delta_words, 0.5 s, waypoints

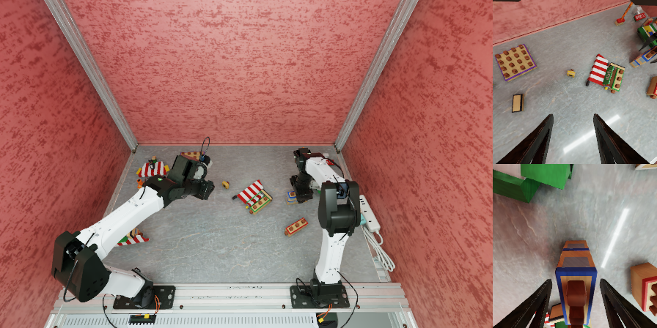R 244 846 512, 1 100 0, 17 0 -99, 68. L -146 699 464, 32 77 56, 89 -5 -44, 57. Camera 893, 1 77 63, 100 -1 0

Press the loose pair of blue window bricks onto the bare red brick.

R down 2 near 2 tipaway 0 close 4 L near 1 cw 1 open 1
